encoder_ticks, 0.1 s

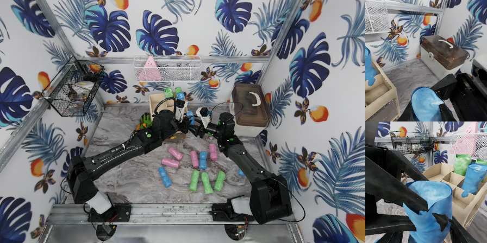R joints 13 77 52 17 -48 -6, 355 -95 293, 47 88 -10, 88 -47 -1, 60. L joints -50 96 85 -2 -7 -12, 360 -94 330, 71 -66 -24, -64 -75 17, 27. Camera -116 -58 886, 62 0 -78, 0 -100 0
2197,2920,2639,2237,1497,1981,60,1474,3139,3010,2027,1966,1909,27

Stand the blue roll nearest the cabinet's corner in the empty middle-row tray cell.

2195,2915,2638,2230,1495,1980,62,1473,3140,3008,2043,1971,1907,0
